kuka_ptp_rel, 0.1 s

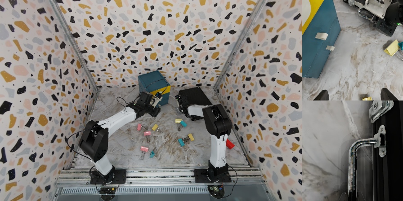R joints 17 122 72 -5 17 -10, 492 -207 24, 62 -13 -77, 25 -90 35, 9. L joints -35 97 73 -19 8 8, 380 14 185, 52 -52 -68, -71 -71 0, 58. Camera -123 51 877, 64 0 -77, -1 -100 -1

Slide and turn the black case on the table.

R: PTP_REL {A1 0.42, A2 -1.16, A3 -2.91, A4 0.74, A5 -0.03, A6 -0.95}
R: GRIP(0.0)
L: GRIP(56.2)
